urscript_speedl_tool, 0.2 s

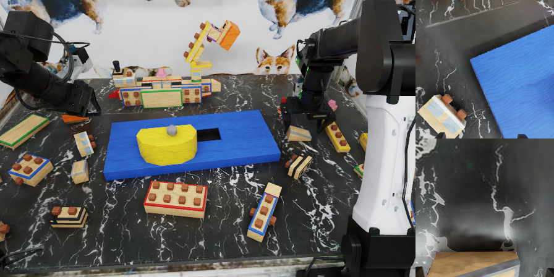R 265 481 574, 0 100 2, 100 0 -1, 89. L -282 366 509, 23 82 53, 96 -8 -28, 51. Camera 505, 0 67 74, 100 0 0

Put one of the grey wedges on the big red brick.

speedl(in_tool([-0.002, 0.001, 0.002, 0.00, 0.00, 0.00]), a=5) # right
rq_move(7) # right
speedl(in_tool([0.000, 0.000, 0.000, 0.00, 0.00, 0.00]), a=5) # left
rq_move(113) # left
